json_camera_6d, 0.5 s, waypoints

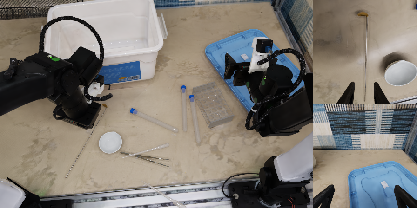R 257 -142 767, -13 -78 61, 99 -10 9, 94. L -195 53 717, 1 48 88, 93 32 -18, 30. Camera 714, 0 -51 -86
{"right": {"position": [0.257, -0.142, 0.767], "rotation": [0.014, -0.614, -0.790, 0.991, -0.096, 0.092], "gripper": 0.094}, "left": {"position": [-0.195, 0.053, 0.717], "rotation": [0.365, -0.820, 0.440, 0.931, 0.317, -0.180], "gripper": 0.030}}

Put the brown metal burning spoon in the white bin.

{"right": {"position": [0.257, -0.142, 0.767], "rotation": [0.014, -0.613, -0.790, 0.991, -0.096, 0.091], "gripper": 0.094}, "left": {"position": [-0.196, 0.063, 0.717], "rotation": [0.368, -0.801, 0.472, 0.930, 0.317, -0.186], "gripper": 0.030}}
